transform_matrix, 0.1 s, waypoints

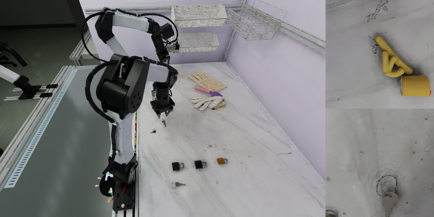R 172 -29 57, -1 -3 -100, 95 32 -2, 39. L 235 367 122, 32 5 -95, 14 -99 -1, 65. Camera 126 -501 615, 7 68 -73, 99 -10 0
right matrix: -0.316 0.949 -0.008 0.172 0.948 0.316 -0.027 -0.029 -0.023 -0.016 -1.000 0.057; gripper: 0.039
left matrix: 0.936 0.143 0.323 0.235 0.133 -0.990 0.052 0.367 0.327 -0.006 -0.945 0.122; gripper: 0.065

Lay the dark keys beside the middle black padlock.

right matrix: -0.349 0.937 -0.003 0.170 0.937 0.348 -0.020 -0.026 -0.017 -0.010 -1.000 0.016; gripper: 0.040
left matrix: 0.935 0.141 0.324 0.235 0.130 -0.990 0.055 0.368 0.329 -0.010 -0.944 0.122; gripper: 0.064
